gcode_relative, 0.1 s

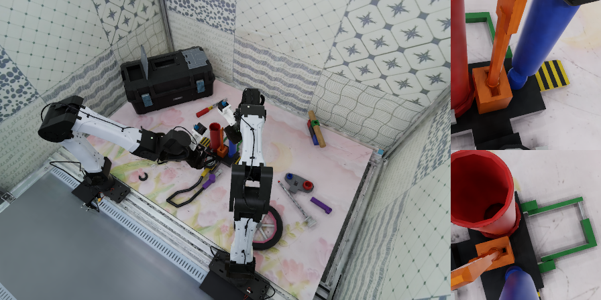R 377 -43 170, 16 45 -88, 95 -30 2, 30. L 280 9 122, 69 -41 -59, -33 -91 24, 70. Camera -131 -339 964, 46 30 -84, 54 -84 0

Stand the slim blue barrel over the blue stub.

T1 G91 G1 X0.0 Y0.0 Z0.0 A0.0 B0.0 C0.0 S0.0
T2 G91 G1 X0.0 Y0.0 Z0.0 A0.0 B0.0 C0.0 S70.3
